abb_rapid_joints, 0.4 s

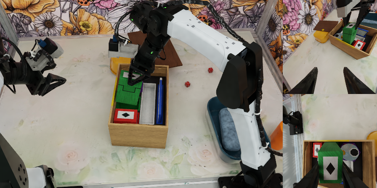R joints 38 122 124 -79 -28 -38, 305 41 200, -14 49 -86, 97 -12 -23, 48. L joints 16 68 66 -59 47 66, 283 257 257, 51 -62 -60, -84 -52 -17, 60. Camera -240 47 813, 61 -4 -79, -6 -100 0
T_ROB_R: MoveAbsJ [38.5,121.7,123.6,-78.6,-28.3,-37.9], vmax, fine, tool0;
T_ROB_R: g_MoveTo 47.9;
T_ROB_L: MoveAbsJ [15.8,68.1,65.9,-59.4,46.8,66.4], vmax, fine, tool0;
T_ROB_L: g_MoveTo 59.7;

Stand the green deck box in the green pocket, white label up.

T_ROB_R: MoveAbsJ [38.4,120.6,119.3,-74.3,-28.4,-38.1], vmax, fine, tool0;
T_ROB_R: g_MoveTo 4.7;
T_ROB_L: g_MoveTo 60.5;
